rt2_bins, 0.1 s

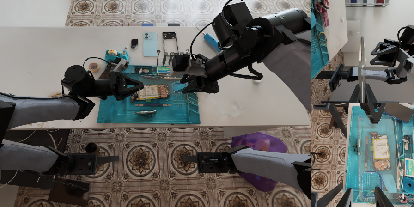R 234 -127 217, -3 57 -82, 100 5 -1, 33. L 256 19 177, 6 -100 0, 1 0 100, 8. Camera 34 -26 607, 34 -2 -94, -1 -100 1

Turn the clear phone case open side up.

0 127 128 125 128 128 129 167 128 128 128 128 128 128 255
